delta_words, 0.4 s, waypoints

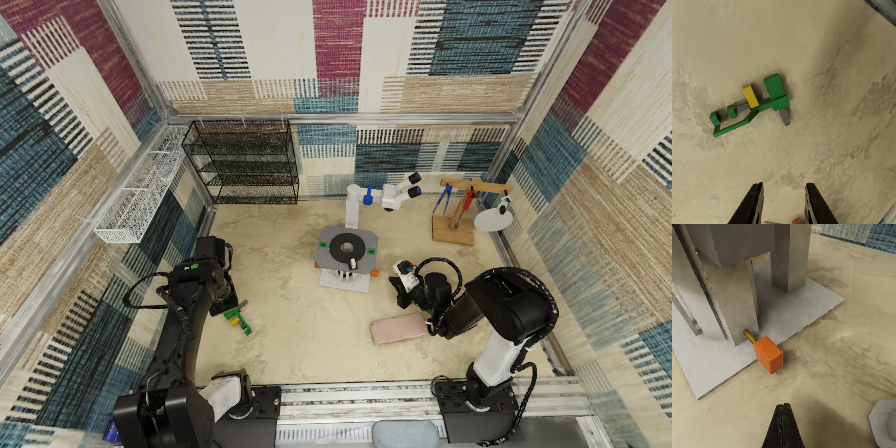R 178 840 444, -58 42 70, 77 0 64, 0. L -305 721 331, -16 96 24, -40 -29 87, 28. Camera 884, -1 77 63, 100 1 0

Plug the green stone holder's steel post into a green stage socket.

R right 0 tipaway 0 L left 29 down 41 near 1 tipnear 4 ccw 8 tipright 14 open 1
